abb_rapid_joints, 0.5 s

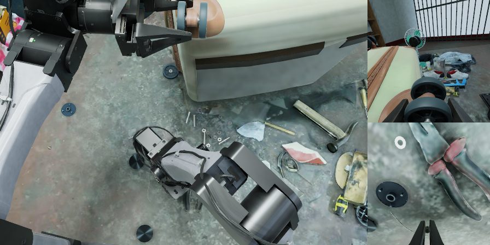R joints 49 119 60 -30 -2 95, 204 26 37, -3 4 -100, -71 -70 -1, 8. L joints -9 93 88 5 80 7, 358 4 524, 1 -100 -2, -99 -1 -11, 52. Camera 57 -16 913, 34 2 -94, 6 -100 0
T_ROB_R: MoveAbsJ [49.4,118.9,60.4,-30.4,-1.7,94.8], vmax, fine, tool0;
T_ROB_R: g_MoveTo 7.8;
T_ROB_L: MoveAbsJ [-9.5,93.1,88.2,4.8,79.9,7.2], vmax, fine, tool0;
T_ROB_L: g_MoveTo 51.7;

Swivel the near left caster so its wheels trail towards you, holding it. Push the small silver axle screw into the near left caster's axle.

T_ROB_R: MoveAbsJ [43.0,79.3,51.4,-40.6,-1.7,95.5], vmax, fine, tool0;
T_ROB_R: g_MoveTo 1.0;
T_ROB_L: MoveAbsJ [-9.2,93.0,88.5,4.4,80.2,7.4], vmax, fine, tool0;
T_ROB_L: g_MoveTo 45.2;
